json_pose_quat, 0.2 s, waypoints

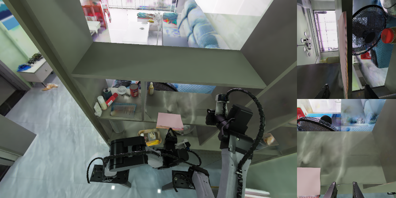R 273 -282 613, 85 -4 -53, -3 -100 3, 23. L 235 -104 409, 98 -6 -17, -17 2 -98, 48. Camera -81 31 1127, 62 1 -79, 6 -100 3
{"right": {"position": [0.273, -0.282, 0.613], "rotation": [0.019, 0.875, -0.004, 0.484], "gripper": 0.023}, "left": {"position": [0.235, -0.104, 0.409], "rotation": [0.444, -0.523, 0.560, -0.464], "gripper": 0.048}}

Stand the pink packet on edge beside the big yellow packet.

{"right": {"position": [0.272, -0.282, 0.613], "rotation": [0.019, 0.877, -0.004, 0.480], "gripper": 0.024}, "left": {"position": [0.268, -0.106, 0.408], "rotation": [0.440, -0.524, 0.559, -0.468]}}
